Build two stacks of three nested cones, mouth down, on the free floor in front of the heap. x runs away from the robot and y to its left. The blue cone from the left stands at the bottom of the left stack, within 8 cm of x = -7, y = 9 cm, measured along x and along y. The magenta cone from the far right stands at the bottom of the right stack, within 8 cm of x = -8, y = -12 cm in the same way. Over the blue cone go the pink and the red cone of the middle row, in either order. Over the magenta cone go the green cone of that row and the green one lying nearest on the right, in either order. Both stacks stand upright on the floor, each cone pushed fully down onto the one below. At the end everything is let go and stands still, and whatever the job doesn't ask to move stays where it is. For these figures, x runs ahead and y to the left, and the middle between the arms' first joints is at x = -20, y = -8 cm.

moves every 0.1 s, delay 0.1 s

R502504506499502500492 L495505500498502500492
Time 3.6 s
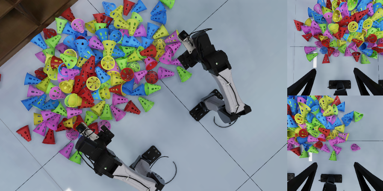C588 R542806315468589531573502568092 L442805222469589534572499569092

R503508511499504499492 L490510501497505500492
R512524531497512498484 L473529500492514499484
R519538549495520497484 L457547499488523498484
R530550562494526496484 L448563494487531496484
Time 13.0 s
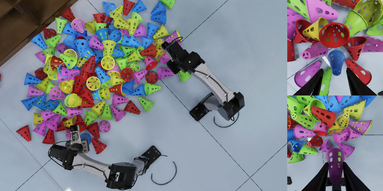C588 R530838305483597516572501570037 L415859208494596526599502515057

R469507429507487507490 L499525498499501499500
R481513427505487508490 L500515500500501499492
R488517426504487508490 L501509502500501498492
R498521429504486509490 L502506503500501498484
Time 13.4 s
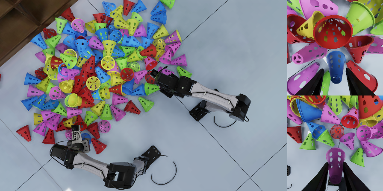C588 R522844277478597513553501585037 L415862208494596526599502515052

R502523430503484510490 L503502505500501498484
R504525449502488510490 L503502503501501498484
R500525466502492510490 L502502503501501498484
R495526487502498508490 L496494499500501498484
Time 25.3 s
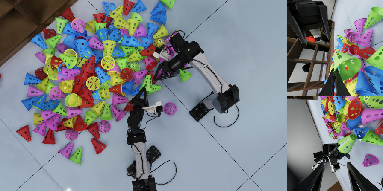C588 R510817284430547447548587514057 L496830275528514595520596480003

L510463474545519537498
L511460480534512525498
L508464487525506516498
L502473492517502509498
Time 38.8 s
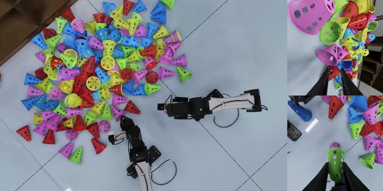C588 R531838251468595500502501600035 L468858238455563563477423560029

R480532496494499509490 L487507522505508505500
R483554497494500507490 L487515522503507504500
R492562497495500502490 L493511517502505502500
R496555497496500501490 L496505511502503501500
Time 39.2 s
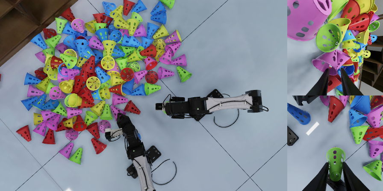C588 R528849252463593499502502600035 L463863242455563563480424561029

R498540496496500501490 L500498507503503501492
R501534497496500499490 L501497504503502500492
R502525497496500498490 L502499502502501499484
R504520497497500496490 L502498502502501499486
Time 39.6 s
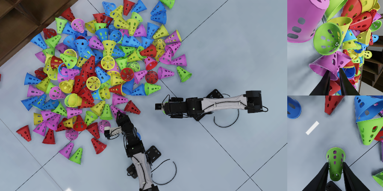C588 R528860252463593498502502600035 L462864244455562564480423561019

R505514497497500496490 L502498502502501499489
R506512498498500497490 L502499501501501499493
R506511498499500497523 L504494499
R506510498499500497523 L506488497500502500500
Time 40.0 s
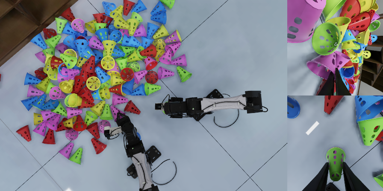C588 R528861252463593498502502600039 L462863244455561565481422560004

R508501498498500496515 L518467495502508502500
R510492497496500494500 L527447495505515503500
R504468494489506491500 L530424507515528513497
R499448491482511487500 L529417516521539522497
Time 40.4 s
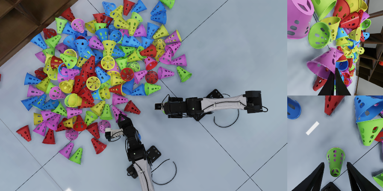C588 R527858251463593498502503600057 L466852243457555572487418555003

R483439489465519482500 L534434517520547532498
R475442487449524476500 L537441516521550540498
R467450492440526476500 L545442511524552548498
R462453493435525480500 L550446504526550553498
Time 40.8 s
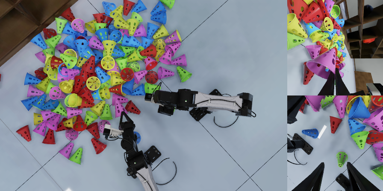C588 R512835254465591479522529593057 L471834247476532592526411538003

R462451502436523487500 L547454497525542548498
R460448511437523492500 L542459494522534543498
R466453518441521495500 L531471494517524530498
R471457521445520496500 L523481495512516520498
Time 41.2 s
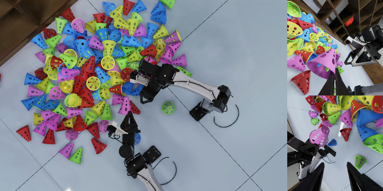C588 R494821263460573445544568559057 L480823247502509600566426506003

R482472504456514495500 L516489497507510512498
R487484489467508495500 L511493497505507508498
R495492482476504495500 L509494498504505506498
R497497484482502496500 L508495498504505505498
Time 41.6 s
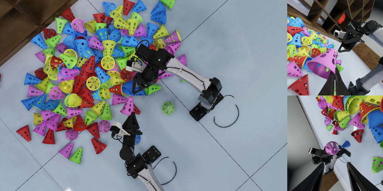C588 R487814269451554432550581529057 L483820246509504599574433496003

R499500489485501496500 L507495498504504505498
R501501492487501496500 L507495498504504505498
R501501492488501497500 L506496498503503504498
R501502493489501496500 L506497498503503504498
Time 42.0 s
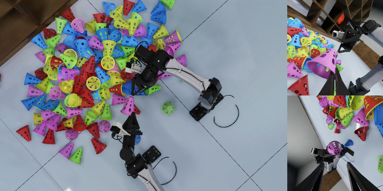C588 R486813267451552430551582524057 L483819246510504599574433495003

R501502493489500497500 L506497498503503504498
R502501493489500497500 L506497498503503504498
R502501493489500497500 L506497498503503504498
R502502493489500497500 L506497498503503504498
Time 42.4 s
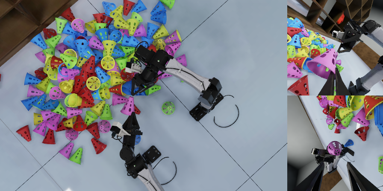C588 R486813267450551430552582524057 L483819246510504599575434495003

R502502493489500497500 L506497498502503503498
R502502493489500497500 L504498499502503502498
R502502493489500497500 L503498499
R502502493489500497500 L502499500
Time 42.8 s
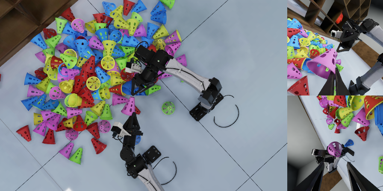C588 R486813267450551430552582523057 L484819246512502599576436492003

R502502494491500497500
R501501496493500497500
R500502498495500497500
R500502498496500497500
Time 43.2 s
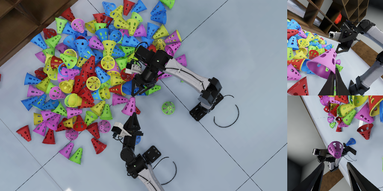C588 R486813266451547427551584519057 L485818246513501599577436491003

R501502499496500497500
R501502499497501497500
R501502499497501497500
R501502499497500497500
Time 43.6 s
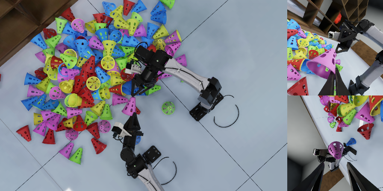C588 R486813266451547427552583519057 L485818246513501599577436490003

R501502499497500498500
R501502499497500498500
R501502499497500498500
R501502499497500498500
R493503497497502501500 L500500500
R485504496497504505500 L500499500
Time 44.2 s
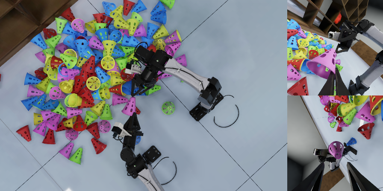C588 R486813266451546426552583517057 L485818246513501599577436490003

R479510487497504504500
R477509478498503506500
R484501478500502506500
R491494484502501506500
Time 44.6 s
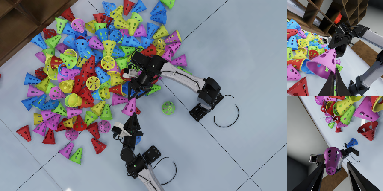C588 R482822260451544424557582511057 L485818246513501599577436490003

R495488495503501506500
R498489499503501505500
R500491501503501504492
R500492501503501504492
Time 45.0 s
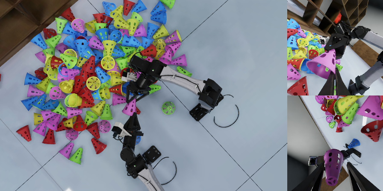C588 R480822258451543424556582510055 L485818246514501599576436490003

R500492501503501503484
R500492501503501503484
R501492501503501503484 L499497500
R502493501503501502484 L498496501
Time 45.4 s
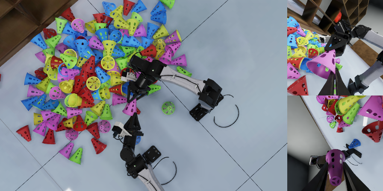C588 R480822258450542424555583510037 L485819246515502599576435490003

R502493501503501502484 L498496501502499502528
R502493501503501502492 L498496501502499502528
R502493501503501502492 L498496501502499501519
R502493501503501502492 L498497501
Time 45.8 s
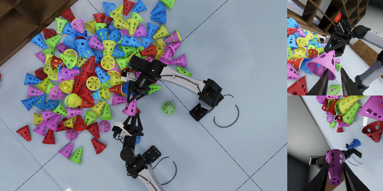C588 R480822258450542424555583510036 L485819246515502599576436490029

R502493501503501502490 L498498501
R501494501503501502490 L498499501
R503494509 L492500493499497501500
R504494517500501500490 L486500485498495501500
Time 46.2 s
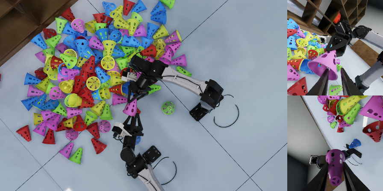C588 R480820258449542425554584511036 L485818246514501599577437490030

R504498518503500498490 L463499473493485503500
R504502518505499497490 L445499466489476503500
R500519489515490494490 L429502464482468503500
R495537462525482491490 L430509466477469501500
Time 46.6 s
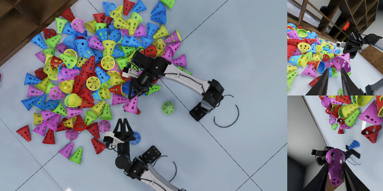C588 R481817262447545428551585516036 L468815237487504599580441513030

R493547436539473492490 L432519462472470498500
R493550424549467494490 L430526454468468497500
R497546431557466500490 L437529441465468496500
R498542442562467505490 L445528433464471494500
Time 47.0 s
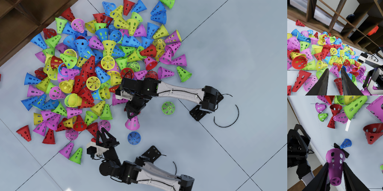C588 R481825237470571436541570558036 L443816224452527584568450554030

R502533453563469510490 L462526436467477493500
R501522459563470515490 L477524444472483491500
R499520477552478514490 L495520466481492492500
R495521491541485513490 L504512483488497494500
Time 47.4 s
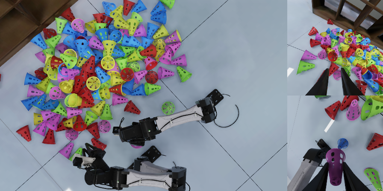C588 R485831212475593472503530595036 L427822204435551556545468583030

R491524510528494507490 L508506495494501496500
R488527516519499504490 L507503499497502497500
R488524513513500502490 L506500501499502498500
R488519508509500501490 L505499501
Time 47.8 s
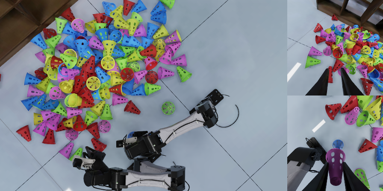C588 R487834210470595491492507599036 L428825201435557551543473586030

R487513505507500502490 L505499501
R488513504506500501490 L505499501
R488513503505500501490 L505499501
R489513503505500501490 L505499501
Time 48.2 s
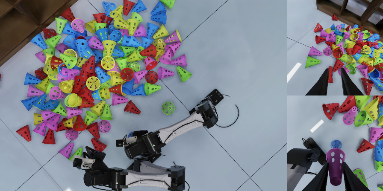C588 R486835211469595493492505600036 L428825201435557551543473586030

R489513503505499501490 L505499501
R489513503505499500490 L504498501
R490513503505500500490 L503498501
R490513503505500500490 L502498501
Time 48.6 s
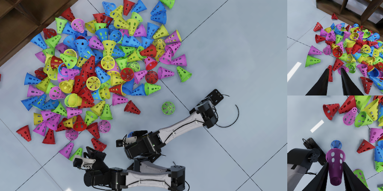C588 R486835211469595493492505600036 L428825201436558551543473586030

R490513503505500500490 L502499501
R490513503505500500490 L501499501
R490513503505500500490 L501498502
R491513503505500500490 L501498502
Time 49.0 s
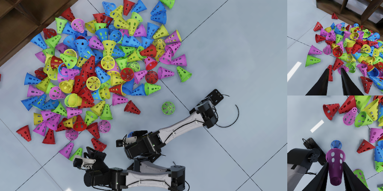C588 R486835211469595493492504600036 L429825201436558550543473586030

R491512502504500500490 L501498502
R493507501503500501490 L501498502
R495503501 L501498502
R496502501 L501498502
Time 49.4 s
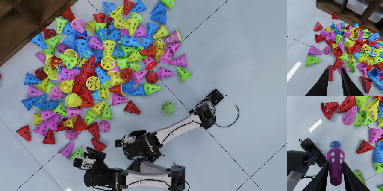C588 R485838211469595496492502600036 L429825201436558550543473586030

R496503501 L501499502
R496503501
R496503501
R496503501
R497503501
R497503500
R498503500
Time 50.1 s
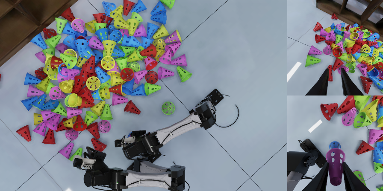C588 R484837211469595496492501600036 L429824201436558551543473586030

R498503500
R498503500
R497503501
R487503496499499502490
R476503492496499504490
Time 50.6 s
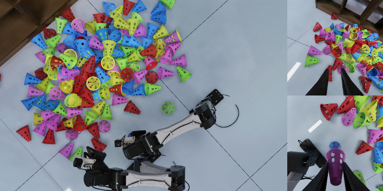C588 R484838212468595497492501600036 L429824201437558551544472585030

R473518491496500503490
R474531493495500501490
R482544495496500501490
R491555497496500500490
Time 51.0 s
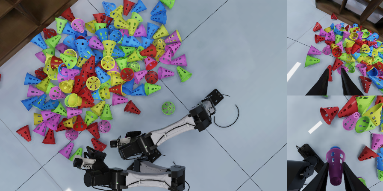C588 R478844210467594496492501600036 L429824201437558551544472585030

R497553497497499499490
R497546496497499500490
R496532496497499500490
R499525497497500500490
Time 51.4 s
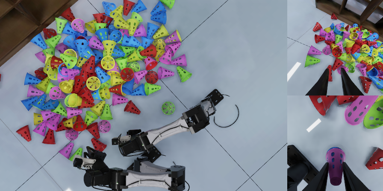C588 R479861211470595498492500600036 L429824201437558551544472585030

R499516498497500499490
R501516499497500498490
R504513498
R505511497499500498490
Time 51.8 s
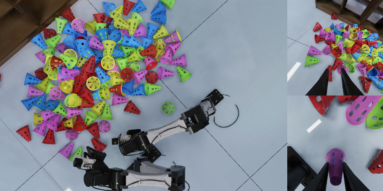C588 R478863211469595497492500600035 L429824201437558551544472585030

R505509496499500498523
R506508495499500499523
R506496499498500497515
R504483501497500497500
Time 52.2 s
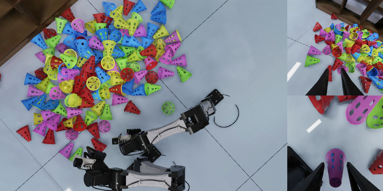C588 R478864211469595497492500600057 L429824201437558551544472585030

R504461501497500498500
R505441499497501499500
R507441513496507498500
R512448527495514496500
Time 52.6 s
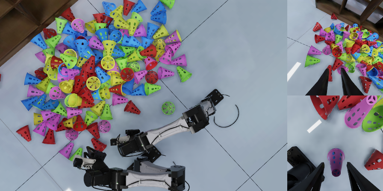C588 R476855210467594497492501600057 L429824201437558551544472585030

R519464554495525492500 L505500505499502500528
R521473572496532490500 L509499510499503500528
R524490580497537488500 L529497526497510501515
R528505579497539487500 L547496539495516501500
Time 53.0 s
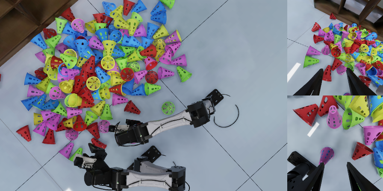C588 R477848227472596502516503599057 L430824204438557553547473584057

R530517561497533487500 L567498540493520502500
R530524544497526488500 L576503533492521502500
R521518521498516493500 L581510517492521502500
R513514507498509496500 L582516505491522502500
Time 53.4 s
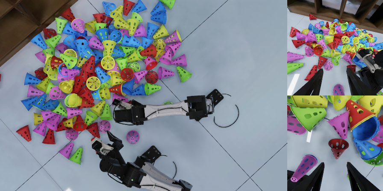C588 R482855248485599509547499588057 L453818221452554569573480566058

R507506500498504499500 L575522487492521503500
R504502499498503500500 L568525476493522504500
R504499498498502500500 L539529479493513503500
R504498498498502500500 L517529487493506502500
